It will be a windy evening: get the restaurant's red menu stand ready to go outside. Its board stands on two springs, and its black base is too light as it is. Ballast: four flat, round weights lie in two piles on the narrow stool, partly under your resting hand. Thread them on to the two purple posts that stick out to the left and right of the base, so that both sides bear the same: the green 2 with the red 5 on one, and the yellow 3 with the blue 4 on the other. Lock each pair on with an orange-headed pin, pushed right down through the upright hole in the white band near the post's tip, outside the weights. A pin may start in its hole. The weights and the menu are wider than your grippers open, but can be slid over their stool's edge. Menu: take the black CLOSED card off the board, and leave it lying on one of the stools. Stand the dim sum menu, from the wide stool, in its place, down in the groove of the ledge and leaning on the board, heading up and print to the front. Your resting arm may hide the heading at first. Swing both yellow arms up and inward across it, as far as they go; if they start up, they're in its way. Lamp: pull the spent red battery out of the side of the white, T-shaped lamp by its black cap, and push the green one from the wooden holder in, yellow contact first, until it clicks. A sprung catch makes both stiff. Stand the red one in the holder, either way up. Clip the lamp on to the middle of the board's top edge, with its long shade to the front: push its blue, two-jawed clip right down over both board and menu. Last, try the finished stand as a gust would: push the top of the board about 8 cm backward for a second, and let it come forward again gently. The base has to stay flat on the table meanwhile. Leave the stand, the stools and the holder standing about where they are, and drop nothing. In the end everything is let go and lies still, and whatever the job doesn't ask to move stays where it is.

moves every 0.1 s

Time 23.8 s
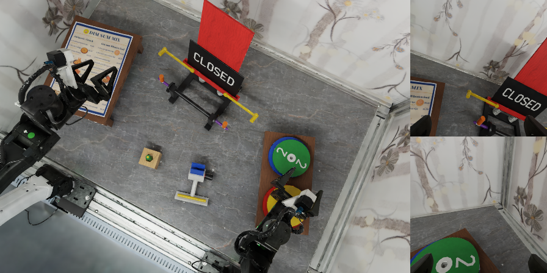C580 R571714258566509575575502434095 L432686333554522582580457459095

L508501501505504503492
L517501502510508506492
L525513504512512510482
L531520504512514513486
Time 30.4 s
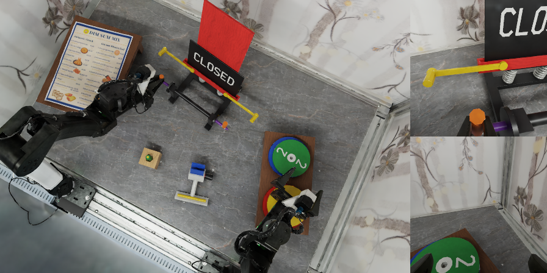C580 R571714258566509575575502434095 L463732342570534562566499425014

L500488500
L500485500
L500483500
L500481499
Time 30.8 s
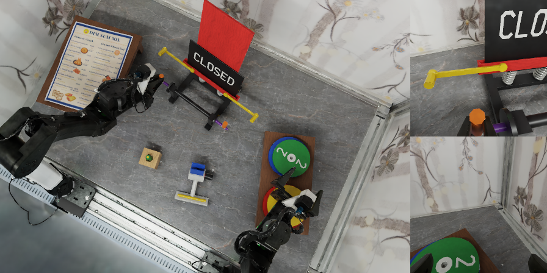C580 R571714258566509575575502434095 L463731342570535562566499425014

L500481499
L499484499
L499485499500500500490
L499485498
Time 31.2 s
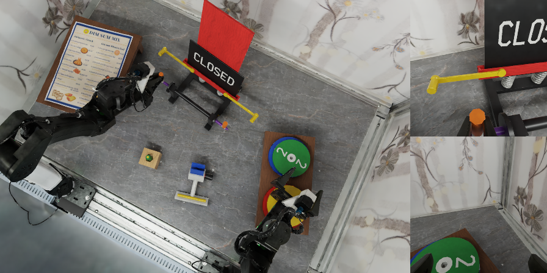C580 R571714258566509575575502434095 L463728342570535562566499425014

L499485498
L499484498
L499486498
L499487498
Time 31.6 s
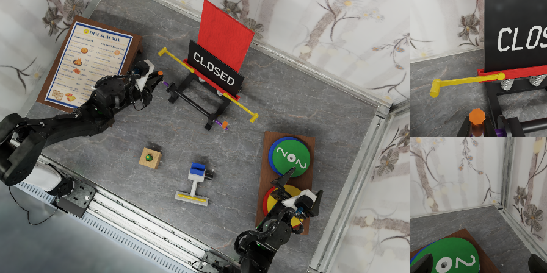C580 R571714258566509575575502434095 L463726342570535562567499425014

L499488499
L499490499
L499491499
L499491498
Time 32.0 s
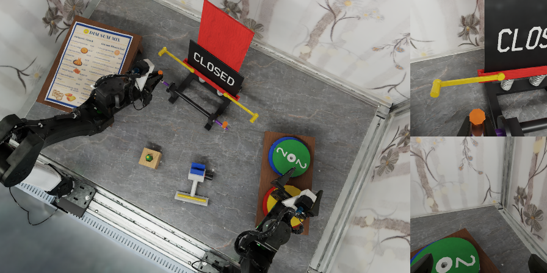C580 R571714258566509575575502434095 L463725342570536562567499425014

L499490498
L499491499
L499496499
hold
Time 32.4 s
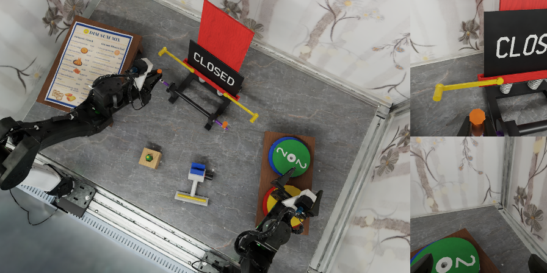C580 R571714258566509575575502434095 L463722342570534562567499425014

L500502499
L500502499
L500502499
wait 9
L493502499497502506490
L487503498495503512490
L489505492495506517490
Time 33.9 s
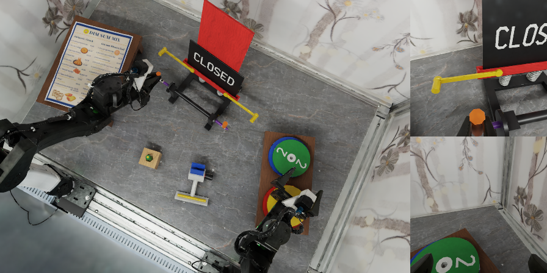C580 R571714258566509575575502434095 L461724340569541559565500424014

L493504489496508520490
L496511484496510523490
L495517481495511525490
L495518480494512526490
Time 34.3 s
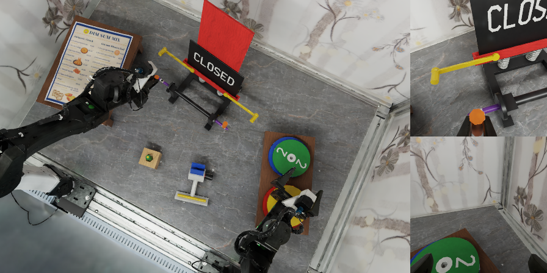C580 R571714258566509575575502434095 L460725337564556552558509419014

L494516479495512526490
L494514480495512525490
L492515480495512525490
L491516481495512526490
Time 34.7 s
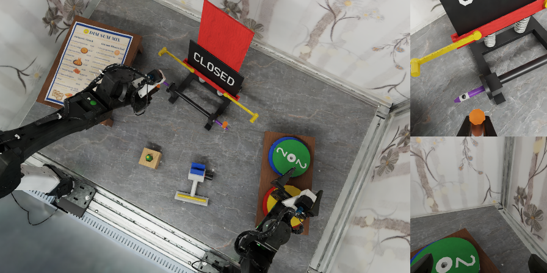C580 R571714258566509575575502434095 L460727331557571542545516412014

L490518482495512526490
L490522482494512527490
L489526481492512528490
L488526481492512528490
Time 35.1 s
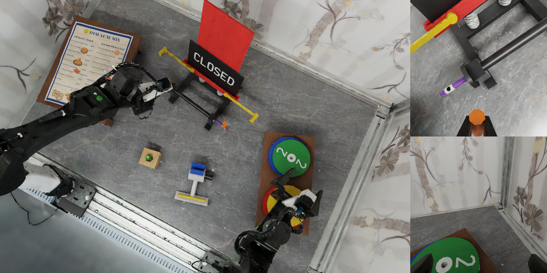C580 R571714258566509575575502434095 L459730327546582533532519407014

L488523481492512528490
L487522481493512528490
L487522481493513528490
L485522481492513528490
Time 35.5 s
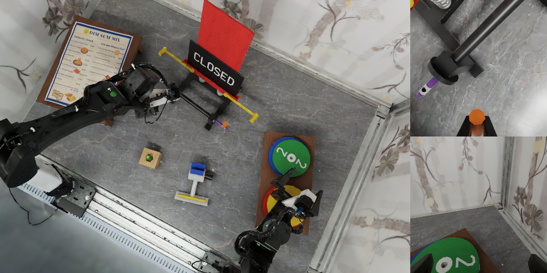C580 R571714258566509575575502434095 L459734322528593522514519403014

L484521481492513528490
L484520482492513528490
L484519481493513528490
L484519481493513528490
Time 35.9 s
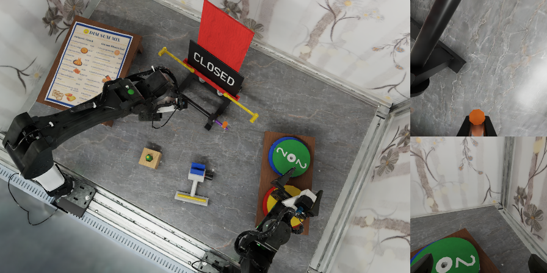C580 R571714258566509575575502434095 L459738318510598515498515401014

L483519480493513529490
L483518481493513529490
L484517482493513528490
L486517483494513526490
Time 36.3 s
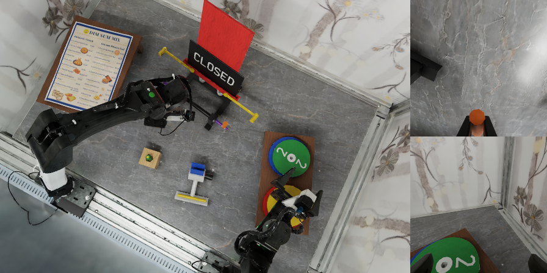C580 R571714258566509575575502434095 L460742314494599510485509402014

L490518484495513524490
L489519487496510520490
L487520491496507516490
L484518494497504514490
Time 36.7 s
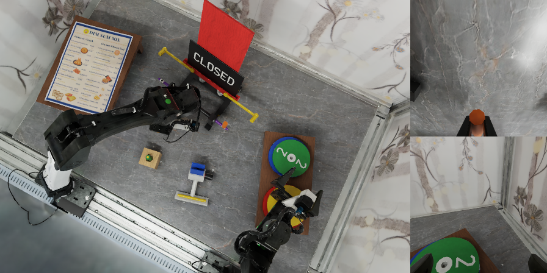C580 R571714258566509575575502434095 L461748310480598509474504403014

L485516496497503512490
L486514496498503511490
L486514497498502509490
L487514497498502509490
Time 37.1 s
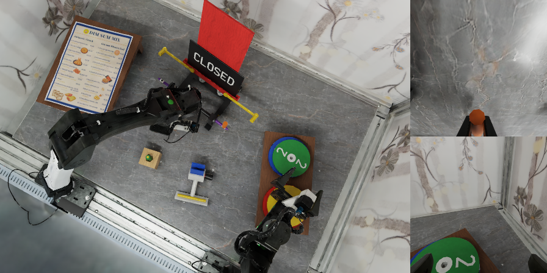C580 R571714258566509575575502434095 L460750310478597509473503404014

L487516496498502508490
L486517496497502509490
L487515495497502509490
L488513496498502508490
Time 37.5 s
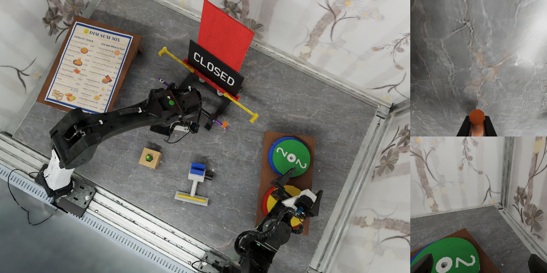C580 R571714258566509575575502434095 L460752310477597508473502404014

L488510496498502507490
L488509496498502507490
L488508496498502508490
L488508496498502508490
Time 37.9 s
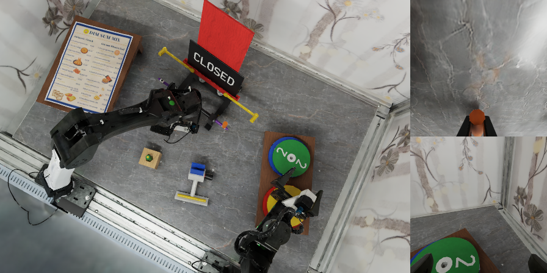C580 R571714258566509575575502434095 L460753310476597509473502404014

L488507496498501507516
L490504496498501506516
L493501497499501504514
L495500498
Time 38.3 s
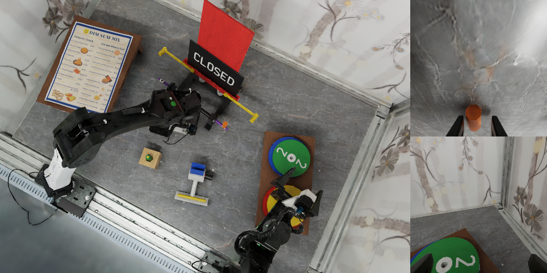C580 R571714258566509575575502434095 L457754309472596508472499404029

L498501499
L499501499
hold
hold
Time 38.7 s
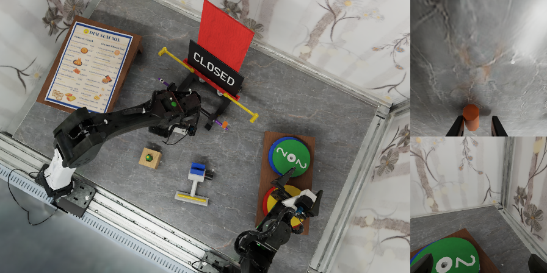C580 R571714258566509575575502434095 L457754309470595508471499404029

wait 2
R490506506496496501495 L499491499
R480512512493492503495 L498482499499499500500
R469511519491488503487 L499477500
R463506523492485501490 L503471502
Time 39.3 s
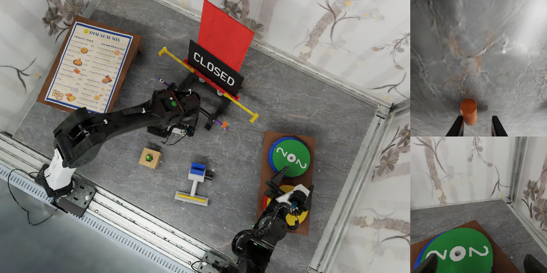C580 R565717261559515579580501440084 L455752308468594506471496404029

R466502523494486500494 L506470503501500497500
R466500524494486500489 L505475503502500496500
R464499525494485500490 L503481502502500496500
R463497526494484500495 L504483502502500496500
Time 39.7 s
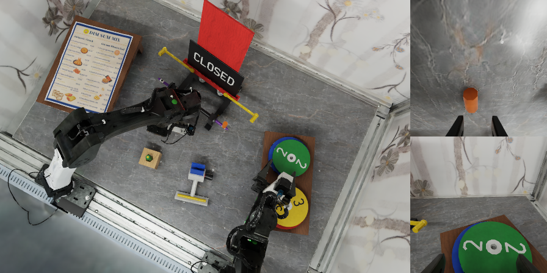C580 R555718268548520585587499451071 L456750308467594506471496404029

R462497526495484500489 L504483503502500496500
R461499525494483500489 L505483503502500495500
R461500524494484500494 L505484503502500495500
R460502525493483500490 L506485503502500495500
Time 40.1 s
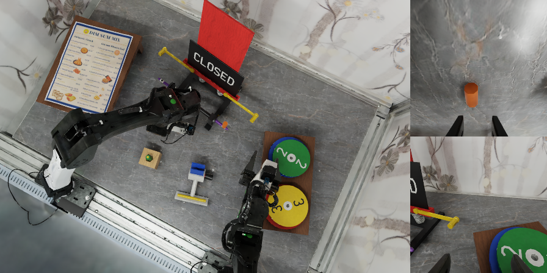C580 R543716275533523591594498466061 L456748308468594506471497404029

R459504526493483500490 L504490502501499497500
R461505525493483501494 L503496502
R461502525494483500489
R460498526495483500490
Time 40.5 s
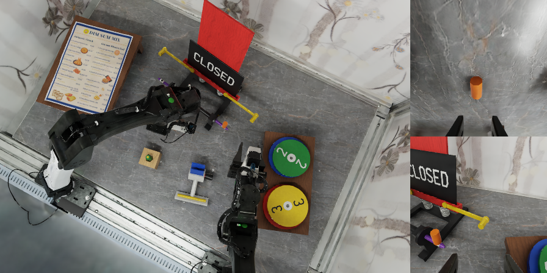C580 R530717284516530594599498484044 L457745309471595508471499404029

R461496526496484500495 L500502500
R464501525497486500491 L500503500
R469506523496488500491 L500503500
R474510520496489499495 L500503499
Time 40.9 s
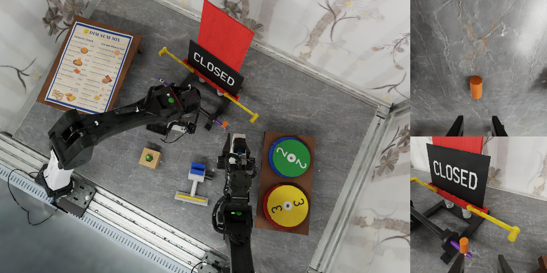C580 R520718292503533594600498497033 L457745309470595508471499404029

R478506518498491499500 L500503499
R484501513499493499500 L500503500
R489503510500495499500 L500503500
R492504509500496499500 L500503500
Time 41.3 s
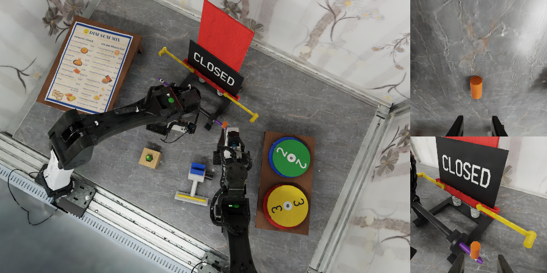C580 R516720295499536593600498502033 L457745309470595508471499404029

R494507508500497499500 L500503499
R494505509501497500500 L500503499
R494500509503497500500 L500503500
R494499510503497500500 L500502500
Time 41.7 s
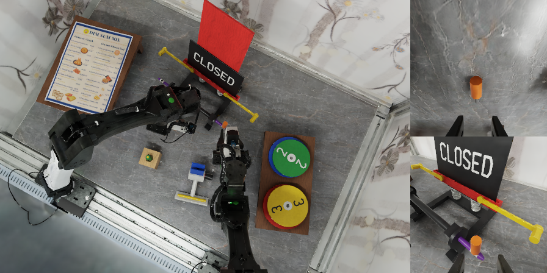C580 R516724296498539592600499502033 L457745309470595508471499404029

R494498510504497499500 L500502500
R494496509504498499500
R495494508504498499500
R495492507504498500500
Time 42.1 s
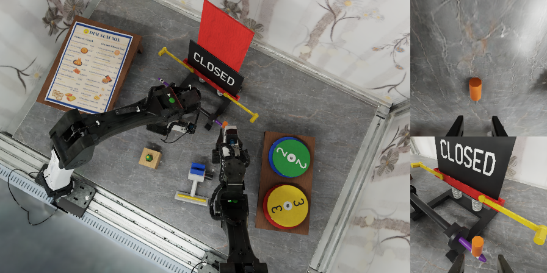C580 R516726297498539592600499503033 L457746309470595507471498404029

R496492506503498500500
R496493506503498499500
R496494506503498499500
R496495505
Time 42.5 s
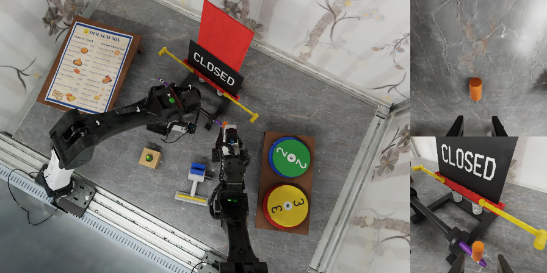C580 R515725298497537593600498504033 L457746309470595507471498404029

R497497503
R498498501
hold
hold
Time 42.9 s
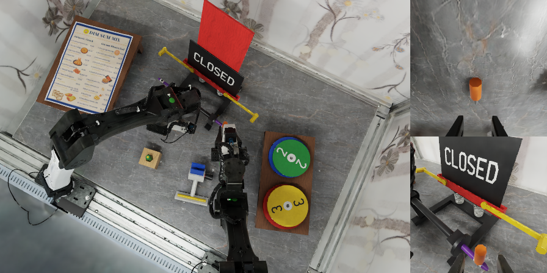C580 R515724298496536593600498505033 L457746309470595507471498404029

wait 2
R500505503
R499509506
R499513507
R499512506
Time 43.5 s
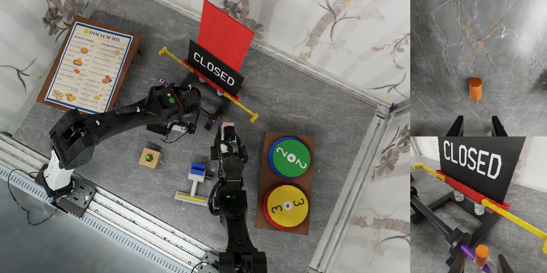C580 R514728300496537593600498505033 L457746309470595507471498404029

R500509506
R500502504
R500501504502500501495
R500502503502500501495
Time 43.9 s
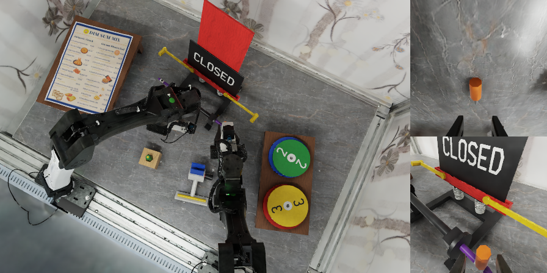C580 R514730301496537593600498505031 L457746309470595507471498404029

R500506504
R500508503
R501506503
R501501502
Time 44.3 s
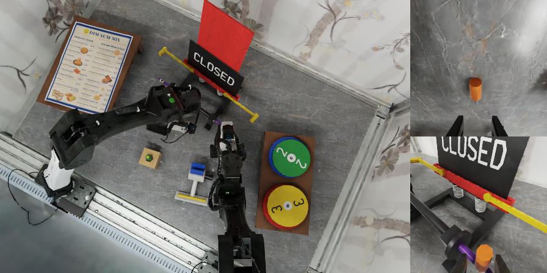C580 R514733302495536593600498506028 L457746309470595507471498404029

hold
hold
hold
hold
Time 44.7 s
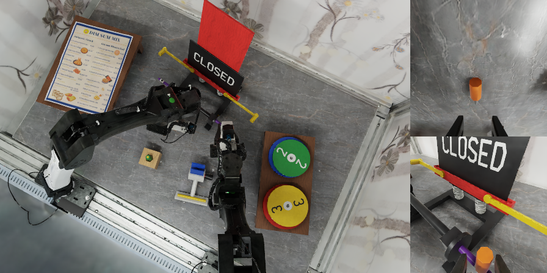C580 R514732302495536593600498506028 L457746309470595507471498404029

hold
R501500500499501500472
R501501500499500500472
R500501500499500500487
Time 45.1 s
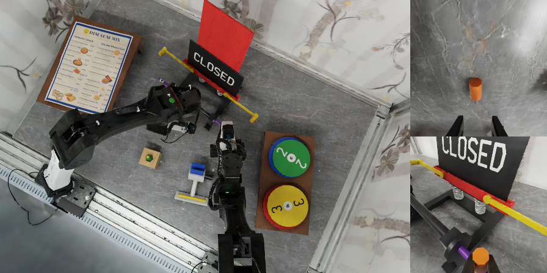C580 R514732302495535593600498506013 L457746309470595507471498404029

R500501500499500500487
R500501500499500500487
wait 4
R500498500
R500496500501500500490
R500494500
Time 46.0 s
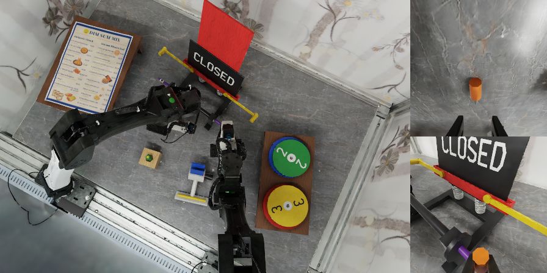C580 R514732302495536593600498506013 L457746309470595507471498404029

R500491500
R500488499
R500485499
R500484499
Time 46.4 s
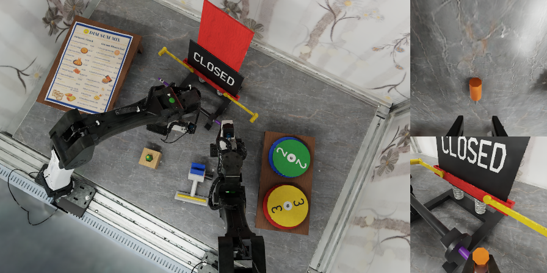C580 R514732302495537593600498506013 L457746309470595507471498404029

R500483499
R500485499
R500486499
R500485499
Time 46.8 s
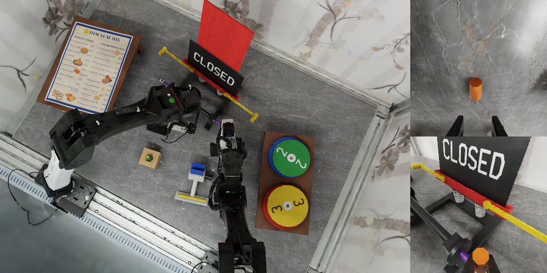C580 R514729303495536593600498506013 L457746309470595507471498404029

R500484498
R500484498
R500484498501500500490
R500484498
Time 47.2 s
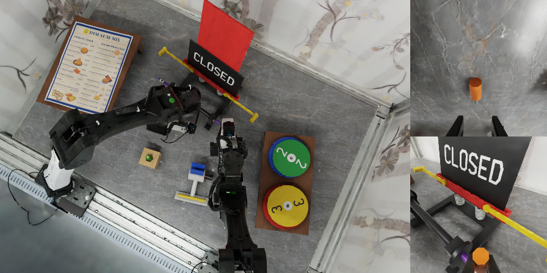C580 R514726303495537593600498506013 L457746309470595507471498404029

R500486498
R500488498
R501492498
R501493499
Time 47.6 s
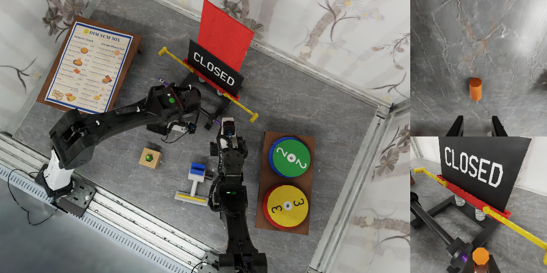C580 R514725302495537593600498506013 L457746309470595507471498404029

R500492499
R500491499
R500492499
R501494500
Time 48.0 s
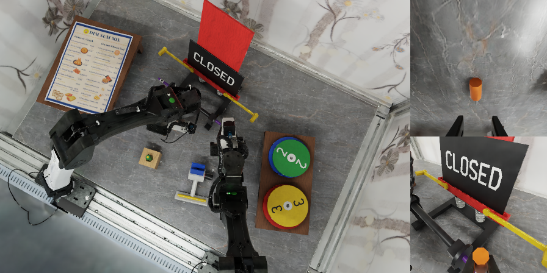C580 R514723302495536593600498506013 L457746309470595507471499404029

hold
hold
hold
R502501493494498497490 L497495503502496496500
R505502487488497494490 L494491505503491493500
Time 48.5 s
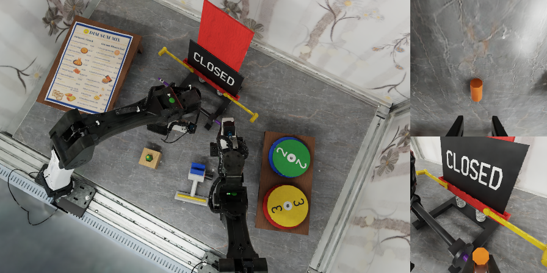C580 R514722301495538592600497507013 L457746309471595508472499404029

R499505485484493490490 L484481508504485489500
R494510487482490488490 L477469510506481486500
R489522487478488486490 L474461512507479484500
R487529485475487485490 L475461511507479483500
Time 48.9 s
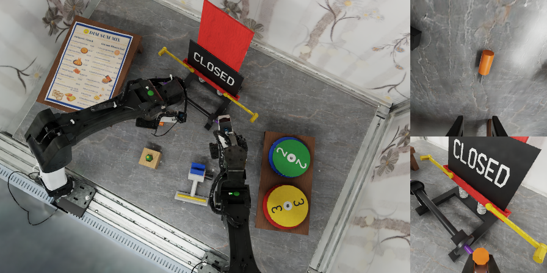C580 R513720300493550586598489515013 L449738312481598508490506401029

R486529484475487484490 L475465510506479484500
R484528484476486484490 L473468509506479485500
R485530483475486483490 L473469509506479485500
R488534483474486483490 L473468508506480484500
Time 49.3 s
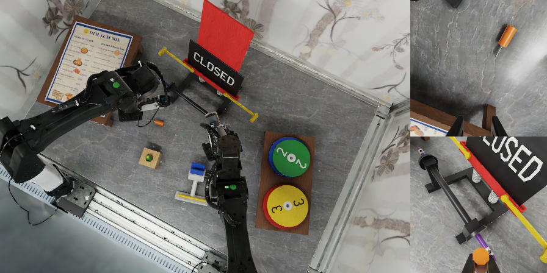C580 R508721298489565576593480531013 L440728316493599511513512402029

R489537482473487482490 L474467509506480484500
R490537480473487482490 L475468509506480484500
R491536479473487482490 L475469508506479484500
R492534479474486482490 L475470507506480484500
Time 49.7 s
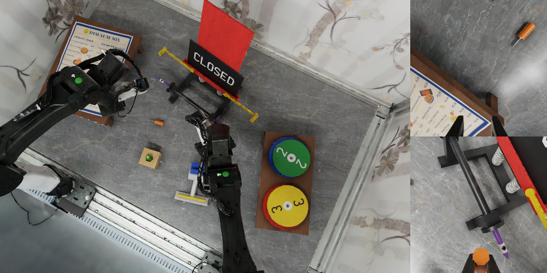C580 R503725296490579560584474547013 L431718319505598517535515408029

R493534479474486482490 L475469508506480484500
R493534479473486482490 L476468509506480483500
R494533478473486482490 L476469509506480483500
R495532477473485482490 L476469509506480483500
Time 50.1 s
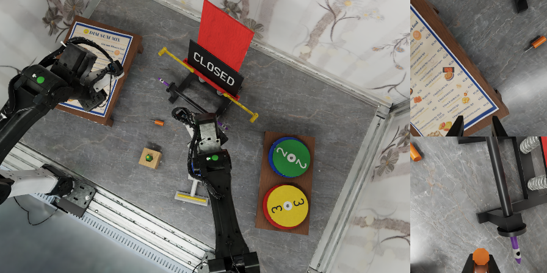C580 R499729295494589546575473561013 L423709322514596524554513417029

R496532475473485482490 L477469509506480484500
R496532474473485481490 L477468510507480483500
R496531474473484481490 L477465511508481483500
R497531473472484481490 L477461512509481483500
